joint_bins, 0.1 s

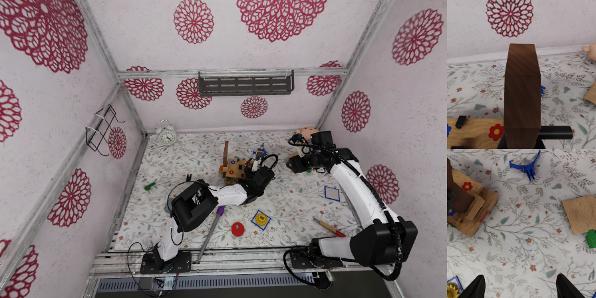R joints 4 77 73 -54 -11 -14, 332 -251 227, 52 22 -83, 36 -93 -2, 60. L joints -59 121 78 20 -46 -17, 387 -104 163, 95 -18 -27, -19 -98 -1, 14. Camera -133 65 891, 64 -1 -77, -3 -100 -1

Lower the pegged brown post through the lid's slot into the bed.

128 128 128 128 128 128 158 128 127 127 127 130 127 0
